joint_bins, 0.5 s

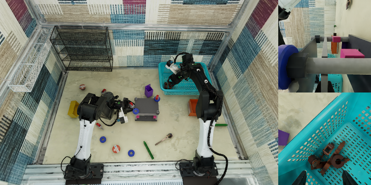R joints 3 128 116 -50 -21 -34, 537 -212 126, 40 38 -83, 68 -73 -1, 52. L joints -18 135 58 80 83 90, 346 20 81, -17 -98 0, 1 0 -100, 6. Camera -168 33 982, 57 -3 -82, -2 -100 1

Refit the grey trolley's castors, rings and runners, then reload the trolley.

133 125 130 121 132 134 126 128 128 128 128 128 128 0
